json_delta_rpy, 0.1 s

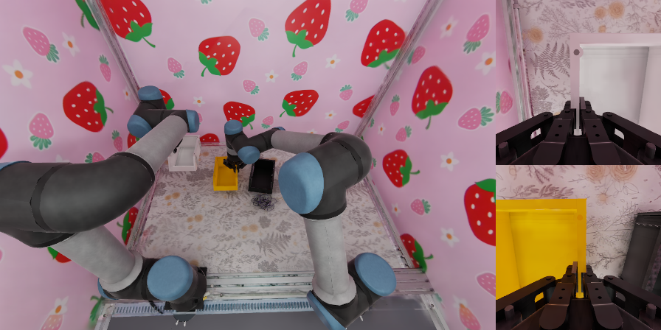R 512 126 74, 0 0 -100, 0 -100 0, 3. L 528 415 218, 0 0 -100, 0 -100 0, 3. Camera -119 74 895, 63 -1 -78, -2 -100 0

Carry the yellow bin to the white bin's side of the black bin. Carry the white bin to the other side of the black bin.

{"right": {"position": {"x": 0.1, "y": 0.0, "z": -0.9}}, "left": {"grip": 0.00}}
